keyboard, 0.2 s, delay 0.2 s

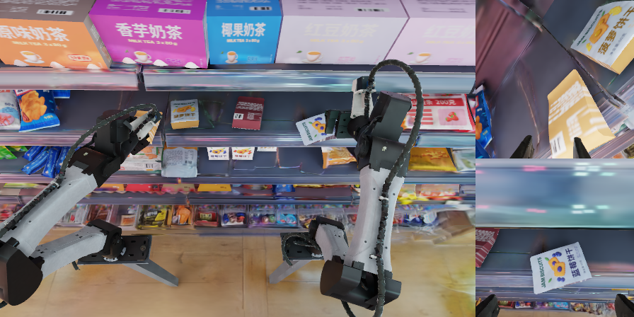R 297 569 463, -3 53 85, 100 0 3, 93. L -285 670 496, 2 50 86, 60 69 -42, 35. Camera 1111, 2 87 49, 100 -2 0

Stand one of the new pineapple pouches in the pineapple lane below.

L> d40 f16 w24 i1 e3 j11 x32
